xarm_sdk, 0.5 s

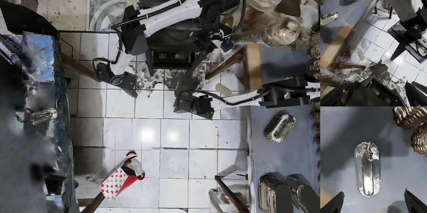R 260 -684 92, 25 -13 -96, -38 -93 3, 91. L 222 -180 223, -30 -57 -77, -77 62 -16, 91. Camera -122 -42 860, 7 0 -100, 34 -94 3
right.set_servo_cartesian([259.9, -684.3, 92.4, 178.3, -16.1, -21.8])
right.set_gripper_position(839)
left.set_servo_cartesian([222.3, -180.0, 223.2, -168.3, -38.4, -135.9])
left.set_gripper_position(839)

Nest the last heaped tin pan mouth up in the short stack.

right.set_servo_cartesian([269.9, -673.8, 68.0, 180.9, -15.1, -21.5])
right.set_gripper_position(847)
left.set_servo_cartesian([222.3, -180.0, 223.2, -168.2, -38.5, -136.1])
left.set_gripper_position(848)
